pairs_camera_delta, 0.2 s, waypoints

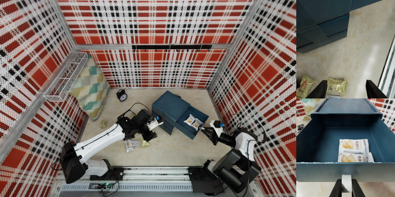R 350 197 757, -69 -24 68, 67 -57 48, 13. L 31 206 745, 56 36 75, 40 68 -62, 58. Camera 895, 0 -64 -77

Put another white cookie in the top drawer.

R: position x=+0 y=+0 z=+0 rotation rx=+0.1 ry=+0.1 rz=+0.0 grip=-13 | L: position x=-37 y=+20 z=+11 rotation rx=+0.4 ry=+2.5 rz=+4.4 grip=-1
